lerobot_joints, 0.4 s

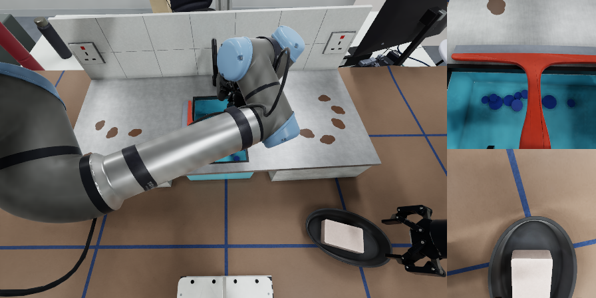R joints 16 -120 122 -28 97 -173, 205 -415 123, 10 33 -94, -96 28 0, 80. L joints -35 -171 -47 -68 -103 209, 554 -13 145, -3 42 -91, 100 5 -1, 80. Camera 154 -2 700, 49 0 -87, -2 -100 -1
{"right_j1.pos": 15.6, "right_j2.pos": -120.3, "right_j3.pos": 122.4, "right_j4.pos": -28.4, "right_j5.pos": 97.0, "right_j6.pos": -172.7, "right_grip.pos": 91, "left_j1.pos": -34.7, "left_j2.pos": -170.9, "left_j3.pos": -47.0, "left_j4.pos": -68.3, "left_j5.pos": -103.5, "left_j6.pos": 209.0, "left_grip.pos": 92}

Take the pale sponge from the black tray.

{"right_j1.pos": 15.6, "right_j2.pos": -120.3, "right_j3.pos": 122.4, "right_j4.pos": -28.4, "right_j5.pos": 97.0, "right_j6.pos": -172.7, "right_grip.pos": 92, "left_j1.pos": -35.3, "left_j2.pos": -172.8, "left_j3.pos": -47.7, "left_j4.pos": -65.7, "left_j5.pos": -103.7, "left_j6.pos": 209.6, "left_grip.pos": 92}
